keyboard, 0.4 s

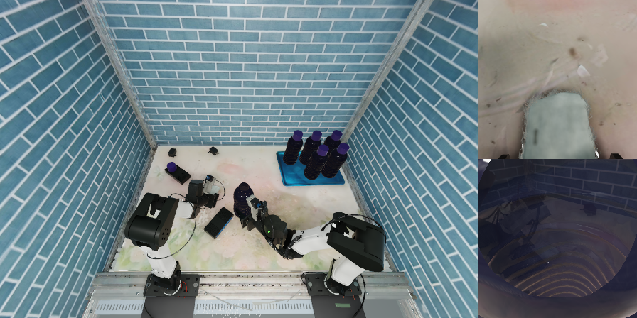R 38 751 380, -59 17 79, 80 -1 60, 74. L -122 867 502, 32 67 67, 92 -4 -40, 66. Camera 882, 1 76 65, 100 -2 0

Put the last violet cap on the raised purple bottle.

R> x39 L> r1 z2
